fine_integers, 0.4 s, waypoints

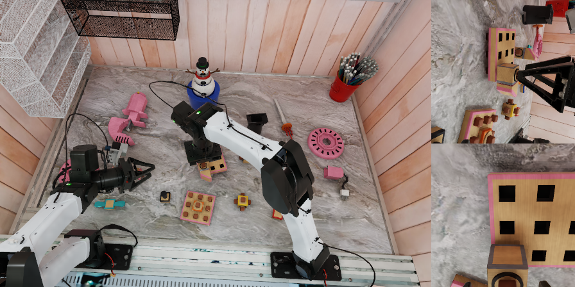R 289 14 84, 3 4 -100, 29 -96 -2, 46. L 232 172 112, 42 -81 -41, 18 -37 91, 43. Camera -91 -30 853, 50 1 -86, 4 -100 2
28942,1369,8385,-30761,-4575,-610,4555,23156,17174,11152,19542,4637,3220,4281

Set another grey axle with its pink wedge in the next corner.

29285,-3688,11888,-31150,-3710,-1690,6566,23081,17147,11111,19609,4611,3267,4330
